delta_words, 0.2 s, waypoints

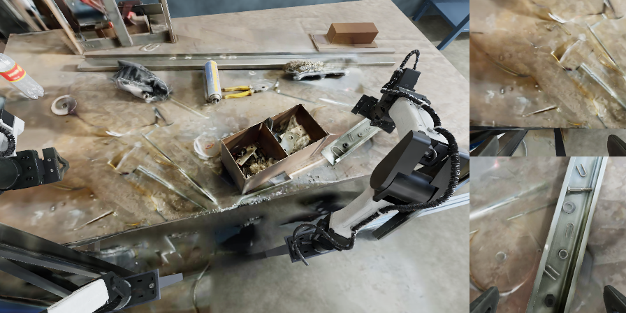R 518 611 477, 33 84 43, 79 1 -62, 94. L -404 452 186, -11 89 45, 97 0 24, 94. Camera 751, 4 89 45, 100 -4 0

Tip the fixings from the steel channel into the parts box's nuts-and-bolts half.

R right 48 down 38 away 25 tipaway 5 cw 14 tipright 3
